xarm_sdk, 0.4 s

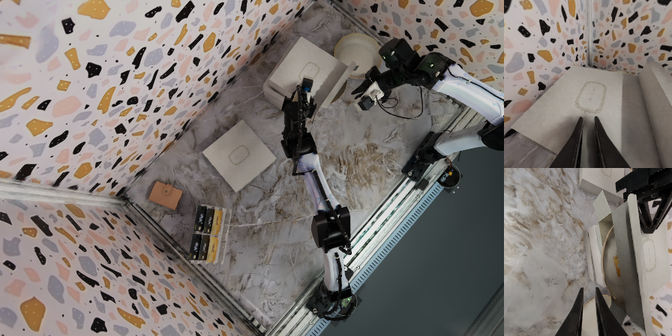R 344 -249 193, 42 38 -83, 91 -13 40, 17. L 497 -157 190, 38 -88 -30, -92 -39 -1, 16. Camera 367 282 1164, 10 -13 -99, -79 -62 0
right.set_servo_cartesian([344.4, -249.2, 193.1, 154.1, -23.4, 92.9])
right.set_gripper_position(153)
left.set_servo_cartesian([496.8, -156.9, 190.4, -178.1, -72.5, -68.7])
left.set_gripper_position(142)

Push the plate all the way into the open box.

right.set_servo_cartesian([346.3, -234.6, 209.7, 151.4, -47.4, 90.4])
right.set_gripper_position(158)
left.set_servo_cartesian([495.1, -152.7, 166.7, -182.6, -68.6, -63.8])
left.set_gripper_position(145)
